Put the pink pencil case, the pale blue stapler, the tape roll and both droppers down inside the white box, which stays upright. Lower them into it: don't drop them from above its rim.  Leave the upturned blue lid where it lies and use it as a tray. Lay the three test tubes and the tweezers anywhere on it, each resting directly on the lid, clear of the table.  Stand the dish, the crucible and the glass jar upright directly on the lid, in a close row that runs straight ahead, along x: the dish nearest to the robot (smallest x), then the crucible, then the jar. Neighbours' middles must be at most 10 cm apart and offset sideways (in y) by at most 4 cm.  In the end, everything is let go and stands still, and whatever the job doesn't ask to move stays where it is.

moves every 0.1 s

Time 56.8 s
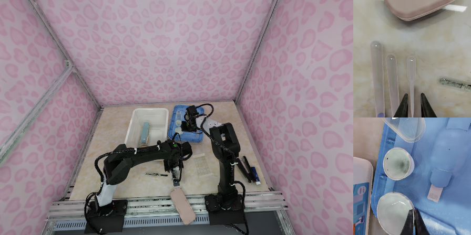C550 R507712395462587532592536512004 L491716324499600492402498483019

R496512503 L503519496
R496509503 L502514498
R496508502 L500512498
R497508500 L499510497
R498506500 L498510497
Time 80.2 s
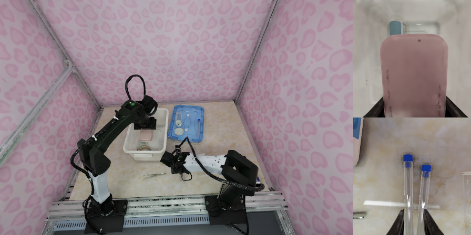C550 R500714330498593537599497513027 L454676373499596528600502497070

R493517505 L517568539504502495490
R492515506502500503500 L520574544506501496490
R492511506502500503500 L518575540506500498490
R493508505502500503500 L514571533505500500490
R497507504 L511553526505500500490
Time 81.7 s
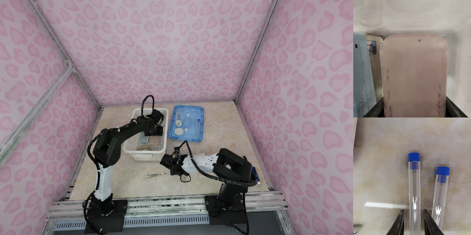C550 R498720331496592538599499513027 L459713388500595532600501496070

L500505500
hold
hold
hold
hold
R500499500500500500479 L500499500500500499514
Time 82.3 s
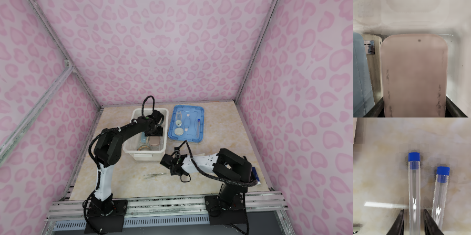C550 R498720331496592538599499514022 L459714388500595532600501496071

R500499500500500500479 L500499500500500500509
R500499500500500500490 L500499500500500500506
R500499500500500500493
R500499500500500500493
R500500500500500500494
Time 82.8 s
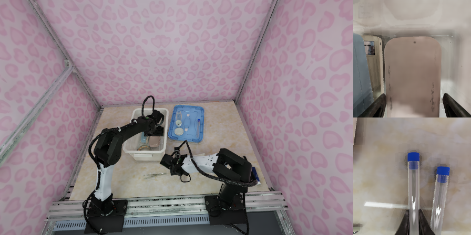C550 R498720331496592538599499514013 L459714388500595533600501496079

hold
R500489500 L500489496
R500478500 L500478493
R502462504500499500490 L499459488500500499500
R503449509500498501490 L499439486
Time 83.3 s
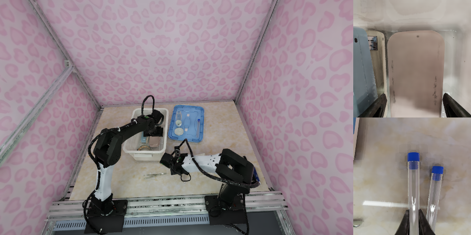C550 R498715331497592538599498514013 L458711386499595530600503496079

R511451525500499503490 L492421481505500498500
R522463537499501502490 L485412475506500500500
R531480552498503501490 L475415465506500503500
R530488561498504501490 L468421461505500506500
R525493570500504501490 L459432456503501506500
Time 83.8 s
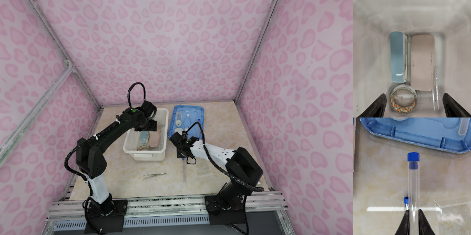C550 R510705351499593537600499504013 L451681377498592538600503497079

R522497573500504501490 L453439454503501506500
R520499575501504502490 L443455453502502503500
R519497578503505503490 L433472452502502501500
R518497579504506503490 L427488455501502499500
R519498579504506502490 L432494460502503496500
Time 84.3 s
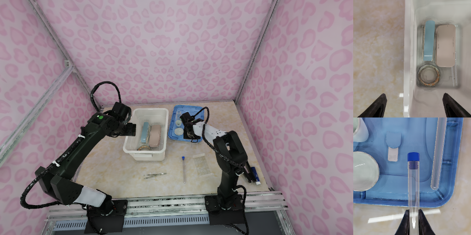C550 R521708381505593536600498492013 L426665360496590543600505499079

R517499570503506502490 L443496468503503495500
R516500560503505502490 L453496475505504495500
R512500542501504502490 L467497484505503496500
R508500531 L475498490505501497500
R503499518 L490498497504502498500
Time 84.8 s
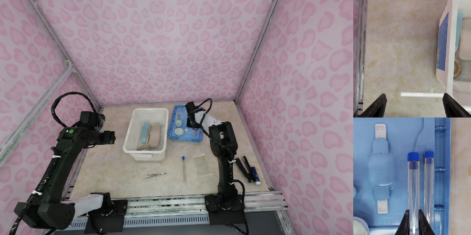C550 R527710401508593537599498484013 L405664349496589546600502505079

R500497510 L500499501503503498500
R499496505 L505498503503503498500
R498495505 L505498503503502497500
R498495506 L505499503502502497500
R498495506 L505499503502502497500
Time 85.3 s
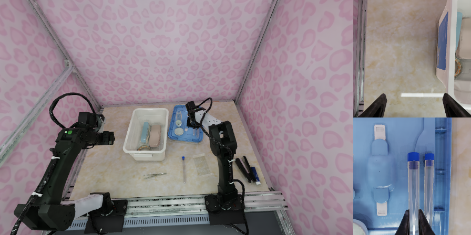C550 R527710401508593536599498485013 L404664349497588546600502503079

R498495506 L504498502502501498500
R499497503 L502498501
hold
hold
hold
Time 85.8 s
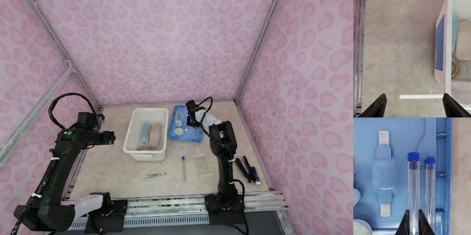C550 R527709403506593537599500485013 L405663350499588548600500502079

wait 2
R500506500
R500512500
R500518500
R501522500
R501522499
R501519500
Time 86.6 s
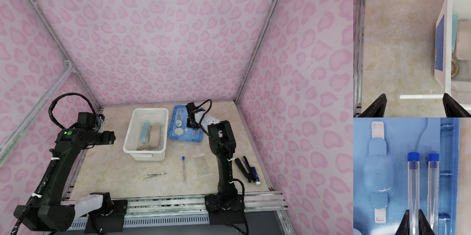C550 R527714402506593536599499485013 L405663350499588548600500502079

R500513501
R500508501
R500506500
R500506499
R501506498
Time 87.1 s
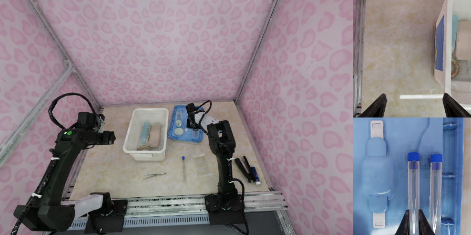C550 R527716403506593537599500485013 L405663350499588548600500502079

R501506498
R501506498
R501504498
hold
hold
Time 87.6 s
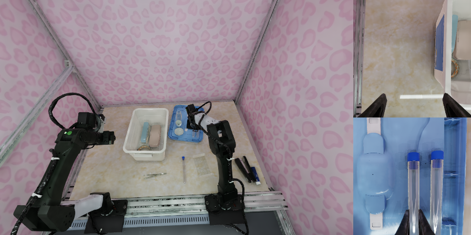C550 R527718403506593537599500485013 L405663350499588548600500502079

hold
hold
hold
R500499500500501499514
R500499500500501499508
R500499500500501500505
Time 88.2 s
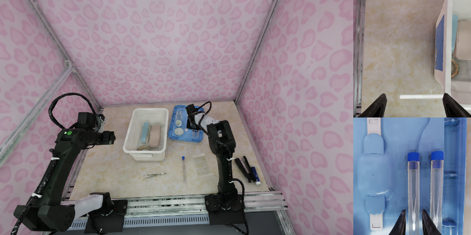C550 R527718403506593537599500485022 L405663350499588548600500502079

hold
hold
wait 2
R500489497
R499479495
R490466482500491500500
